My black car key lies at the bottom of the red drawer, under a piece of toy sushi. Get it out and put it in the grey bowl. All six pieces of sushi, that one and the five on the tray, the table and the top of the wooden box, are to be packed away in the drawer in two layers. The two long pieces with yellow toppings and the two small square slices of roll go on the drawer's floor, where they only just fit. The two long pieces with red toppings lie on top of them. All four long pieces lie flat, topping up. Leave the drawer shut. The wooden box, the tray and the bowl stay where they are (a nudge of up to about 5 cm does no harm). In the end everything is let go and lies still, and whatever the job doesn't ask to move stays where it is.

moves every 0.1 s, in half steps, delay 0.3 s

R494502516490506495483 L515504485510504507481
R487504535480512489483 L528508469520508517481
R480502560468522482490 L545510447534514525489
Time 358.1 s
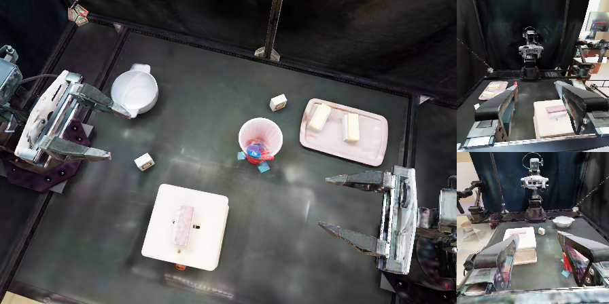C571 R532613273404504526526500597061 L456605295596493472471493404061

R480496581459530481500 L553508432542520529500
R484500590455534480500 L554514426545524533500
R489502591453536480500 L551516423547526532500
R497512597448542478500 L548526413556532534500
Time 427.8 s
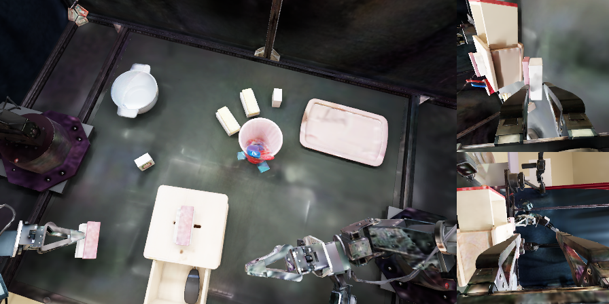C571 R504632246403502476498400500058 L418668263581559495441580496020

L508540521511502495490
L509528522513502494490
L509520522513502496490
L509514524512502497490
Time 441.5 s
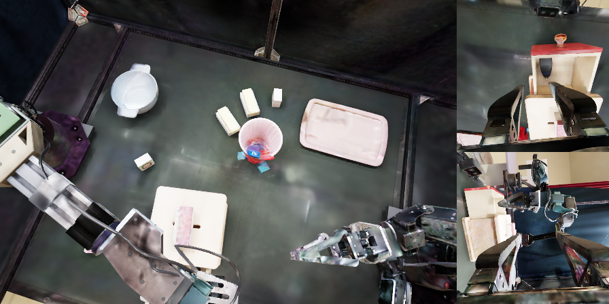C571 R524626252403500477499400501058 L484655239507599491401508514040

R503508497 L504568501
R501508498 L500560506
R501508498 L496554509506498505500
R501508498 L498548509503498503500
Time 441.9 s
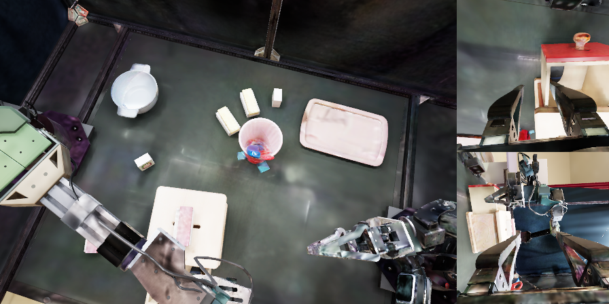C571 R530625253403501477500400499058 L488665238506600496401507513040

R499506498 L496548509506498505500
L497546511504498505500
L498546513504498505500
L497544511
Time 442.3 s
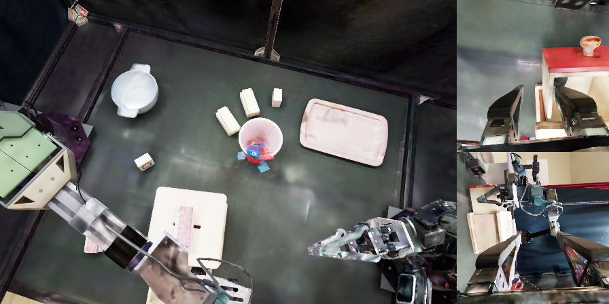C571 R530626253403501477499400499058 L488670238506600496401507513040

L488538508505498503500
L480528504506498505500
L474522505505498503500
L468518503
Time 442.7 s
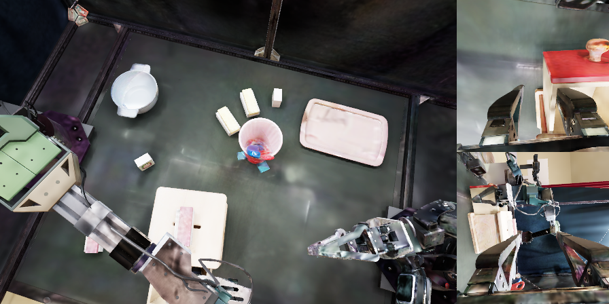C571 R530626253403501477499400500058 L488674237506600496401507513040

L466510504
L468498503
L483478505
L495460506
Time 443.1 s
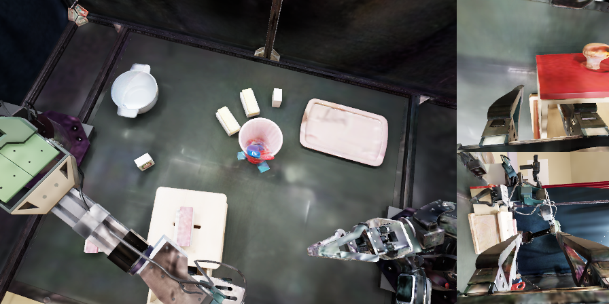C571 R530626252403501477498400500058 L484678238505600498401505513040

L502436508
L506414507
L504394507498498499500
L502386508
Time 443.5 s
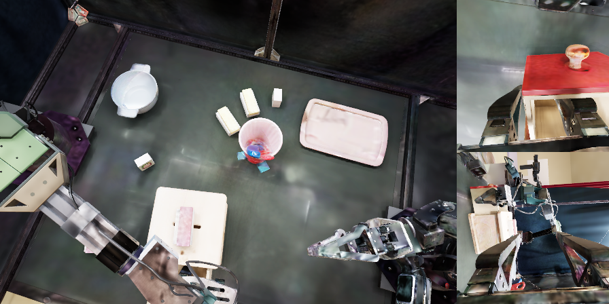C571 R530626252403501477498400500058 L481675238504600499401504513040

L472404512482500503500
L442428515467502509500
L439454518465500510500
L448476521472498510500
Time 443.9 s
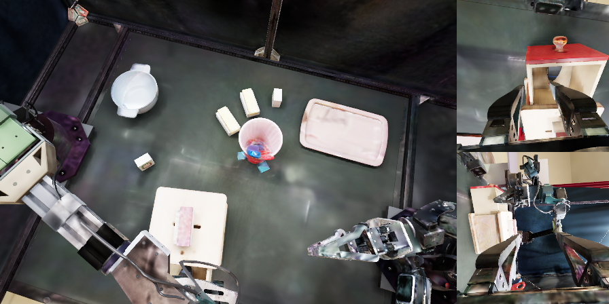C571 R530626252403501477498400500058 L480659238504600497401504513040

L470494517483498507500
L487504514493498506500
L495508510
L500508513
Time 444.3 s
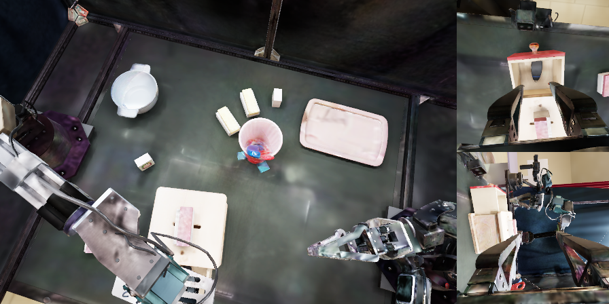C571 R530626253403501477498400500058 L471649239499598478401503515040

L500508513
L501508512
L501506510
L499504504
